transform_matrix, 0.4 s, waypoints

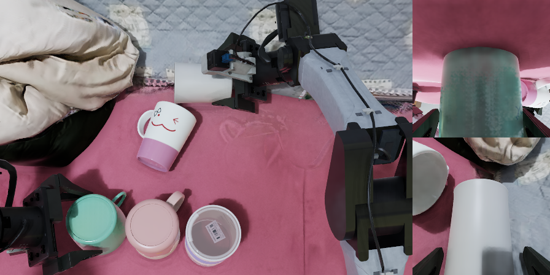R 513 -6 63, 9 80 -60, 95 11 30, 91. L 214 172 95, 25 -66 -71, 94 34 1, 91. Camera 108 -23 744, 38 4 -92, 9 -100 0
right matrix: -0.304 0.948 0.094 0.513 0.594 0.111 0.797 -0.006 0.745 0.298 -0.597 0.063; gripper: 0.091
left matrix: -0.237 0.939 0.250 0.214 0.665 0.345 -0.663 0.172 -0.708 0.009 -0.706 0.095; gripper: 0.091

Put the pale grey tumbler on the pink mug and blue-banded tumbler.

right matrix: -0.268 0.959 0.098 0.513 0.607 0.089 0.790 -0.002 0.748 0.271 -0.606 0.051; gripper: 0.092
left matrix: -0.237 0.939 0.251 0.214 0.665 0.345 -0.663 0.172 -0.708 0.010 -0.706 0.095; gripper: 0.092
